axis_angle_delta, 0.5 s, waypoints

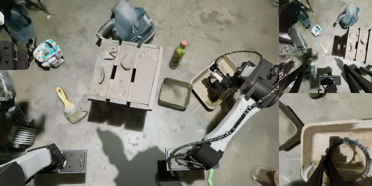R 381 -476 89, 27 25 -93, 62 -78 -3, 15. L 270 309 557, 48 1 -88, 1 -100 0, 93. Camera 4 1 1020, 33 -7 -94, -2 -100 7

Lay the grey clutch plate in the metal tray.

right position: 1.2 -0.4 -3.6; rotation: 0.29 -0.92 0.27 4.0; gripper: 0.0
left position: 0.0 0.0 0.0
